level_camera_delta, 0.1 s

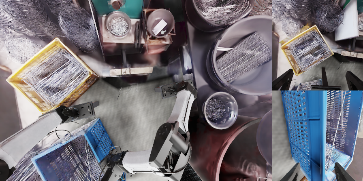R -127 588 -423, -52 73 -44, -67 -67 -32, 63. L -389 247 134, -11 88 45, 98 2 20, 95. Camera 554, 10 99 1, 99 -10 0

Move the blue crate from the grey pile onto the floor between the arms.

R484523488500500500499
